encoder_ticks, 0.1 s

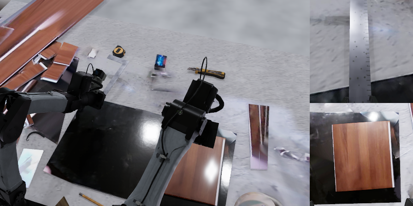R joints -12 77 99 -84 -6 -11, 274 -272 314, 46 0 -89, 0 -100 0, 92. L joints -12 110 65 3 -2 -1, 493 129 76, 72 -13 -68, -18 -98 -1, 22. Camera -194 -309 1035, 59 18 -79, 29 -96 0
1906,2925,3169,1087,1982,1925,92,1906,3302,2782,2082,2027,2036,22

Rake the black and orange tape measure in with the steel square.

1906,2925,3169,1087,1982,1925,92,1945,3374,2916,2055,2079,2077,0
